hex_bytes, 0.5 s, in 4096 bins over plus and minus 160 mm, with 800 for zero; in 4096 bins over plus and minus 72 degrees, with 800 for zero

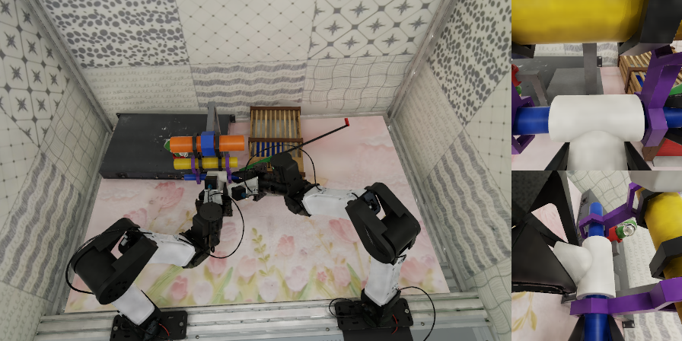R -73 777 510, -86 31 40, -1 -81 59, 19. L -131 799 490, 2 19 98, 100 0 -3, 42. Camera 928, -2 82 57, 100 2 0

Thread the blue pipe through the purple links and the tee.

8098098068018057FFFFF8018088057F980580263B
